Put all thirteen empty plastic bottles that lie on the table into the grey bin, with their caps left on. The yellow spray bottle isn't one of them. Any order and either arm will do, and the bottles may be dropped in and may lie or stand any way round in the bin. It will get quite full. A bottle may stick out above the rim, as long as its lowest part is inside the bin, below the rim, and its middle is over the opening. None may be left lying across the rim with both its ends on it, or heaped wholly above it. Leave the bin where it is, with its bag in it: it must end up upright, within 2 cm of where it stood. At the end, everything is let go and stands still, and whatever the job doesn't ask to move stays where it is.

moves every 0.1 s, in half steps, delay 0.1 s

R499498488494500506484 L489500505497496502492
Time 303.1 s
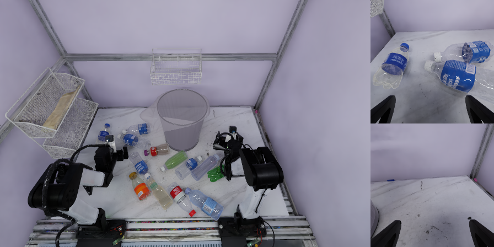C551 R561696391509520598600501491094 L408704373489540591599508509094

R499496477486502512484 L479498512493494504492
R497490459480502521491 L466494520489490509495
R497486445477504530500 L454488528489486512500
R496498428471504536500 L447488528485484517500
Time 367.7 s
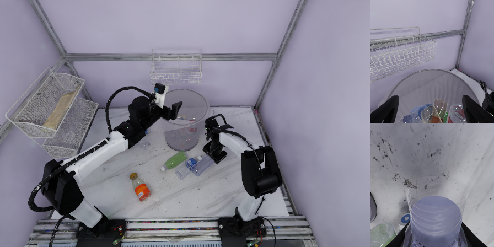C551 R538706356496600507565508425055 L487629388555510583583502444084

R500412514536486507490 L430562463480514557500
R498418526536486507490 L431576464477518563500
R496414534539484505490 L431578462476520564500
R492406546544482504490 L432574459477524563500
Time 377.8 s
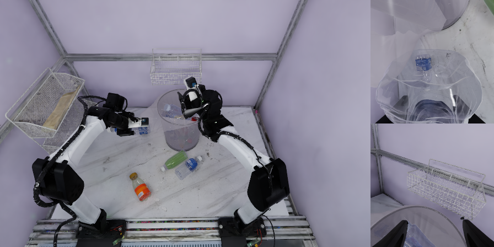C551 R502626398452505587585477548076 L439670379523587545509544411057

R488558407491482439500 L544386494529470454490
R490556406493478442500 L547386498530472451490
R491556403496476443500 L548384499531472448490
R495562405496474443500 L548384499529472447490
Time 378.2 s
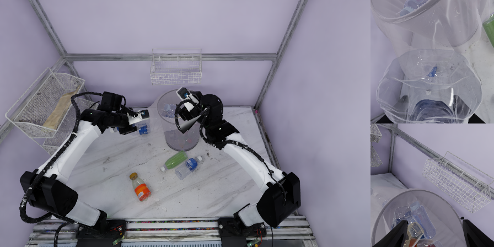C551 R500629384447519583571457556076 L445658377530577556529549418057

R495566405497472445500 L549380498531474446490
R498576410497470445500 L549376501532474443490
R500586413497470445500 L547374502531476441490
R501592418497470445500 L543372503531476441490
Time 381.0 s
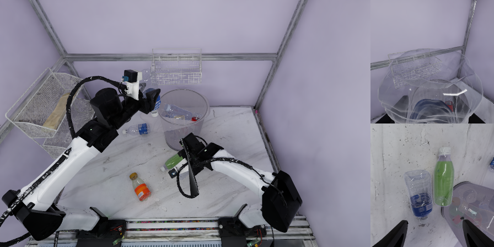C551 R504691342471590533446456571076 L471603375551502586586500449057

R528556470483494478500 L503510505
R528550470484494479500 L503508505
R528546470486496483500 L502508506
R526540471487496484500 L502508506
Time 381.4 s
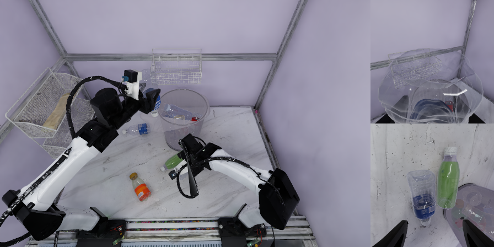C551 R504693342473591531443459571076 L471604375551502586586500449057

R524538472487498484500 L502506503
R524534475488498486500
R522532476488498486500
R521530477488498486500
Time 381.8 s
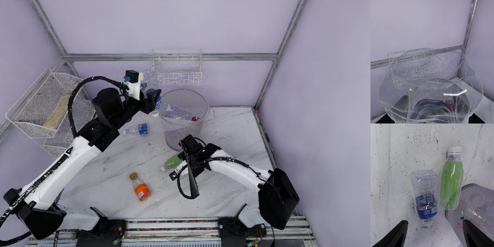C551 R505695341475592530442461571076 L472605376551503586586500449057

R515522483491498489500
R509512489496500493500
R506506494
L499496498
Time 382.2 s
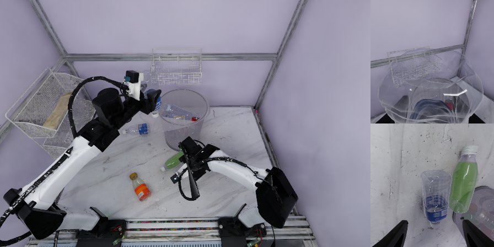C551 R507698338479594526439467573076 L472605376551503586586500449057

L499496498
R499498503
L499496498
hold
R499498503
R499498503
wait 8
R496524515500502500506 L514500510
R496550529500504500506 L530500521499504498490
R495572539497506499500 L552506535498506497490
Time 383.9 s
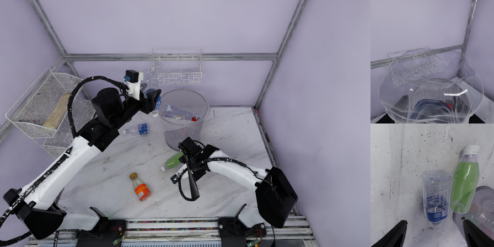C551 R507699339480594526440467573079 L472604376551503586586501449056

R497582545497506499500 L569518546495508496490
R488574539 L575526548493508497490
R481570532 L576524546495508496490
R480556521 L574518542496508493490
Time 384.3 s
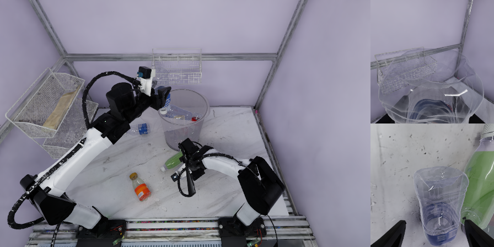C551 R508712344483595525442470576081 L482606382555505584584500445056

R481546518 L572514539496508491490
R484526513 L572518539496508491490
R488516511 L573522538494508492490
R493510504 L574532535494508492490
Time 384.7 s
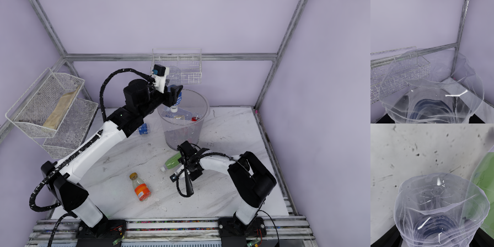C551 R505718347482595526442468575081 L493609388558506581581499442056

R497510499 L572540532494508492490
R501510497496498498460 L559556528496506493490
R501510494496498498460 L550564524497504492490
R501506497496498498460 L531572518498502494490
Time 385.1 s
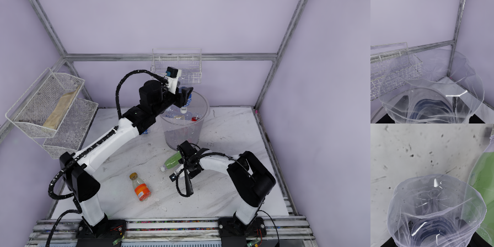C551 R505719348481594527442467575062 L503615392561507579579497439056

R501504497497500499460 L521586513498502494490
R499486498498500501460 L513598508
R497470499498500501460 L509596503498500494490
R501442494 L504576499500500493490
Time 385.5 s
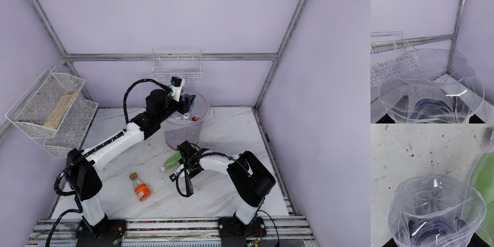C551 R505719348481594527442467575060 L505629394562509578579496438056

R503414493 L499556496503500491490
R504392495508506512490 L499528496505500489538
R506384494511512519490 L499510496503500491538
R511388495512520526490 L498494494503500491532
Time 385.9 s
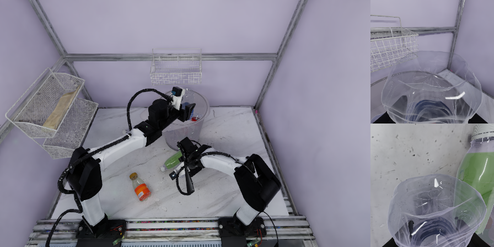C551 R505709347480594527443466574060 L506638394562509578579496438076

R515394497511526531490 L497496492500500493500
R514398503512532536490 L487490480
R514398503512536540490 L479482468
R510424501509528532490 L475482466498500497500
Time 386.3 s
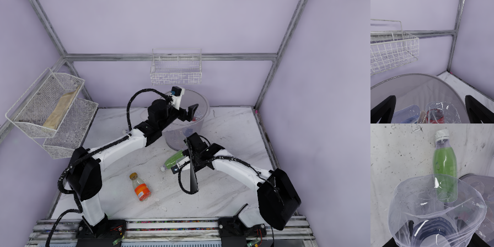C551 R507694347470588537457453577060 L505637393562507578579496438093

R506448501504522524490 L477484469499500498500
R506444506506524527490 L470498465496502508500
R509426511509530535490 L460514462492504517500
R514400514514536543490 L447528453493506529500
